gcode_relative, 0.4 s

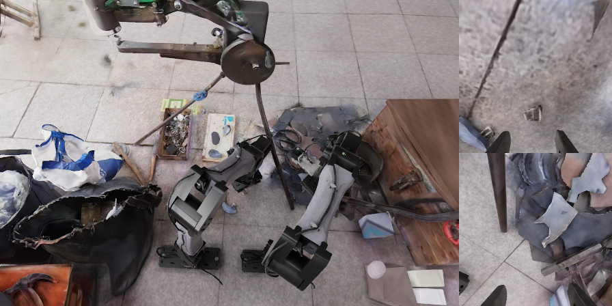R 221 -251 181, 17 -4 -98, 68 -72 15, 57. L 254 -35 49, 1 -1 -100, 49 -87 1, 43. Camera -96 10 965, 46 1 -89, 5 -100 1

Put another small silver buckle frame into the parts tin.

T1 G91 G1 X0.2 Y0.2 Z0.5 A0.1 B0.1 C-0.2 S57.4
T2 G91 G1 X-0.3 Y-0.4 Z0.2 A0.0 B0.0 C0.0 S42.1
